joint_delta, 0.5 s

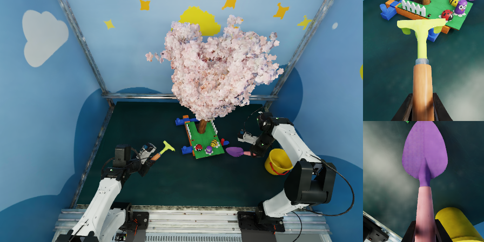R joints 1 91 76 -74 -2 -54, 279 -312 129, 1 3 -100, 78 -63 -1, 22. L joints -2 51 28 -26 33 29, 241 203 119, 54 -56 -62, -71 -71 2, 22. Camera -126 62 870, 64 0 -77, 1 -100 1

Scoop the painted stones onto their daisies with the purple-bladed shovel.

R440352374490365345478 L431507462497592603478
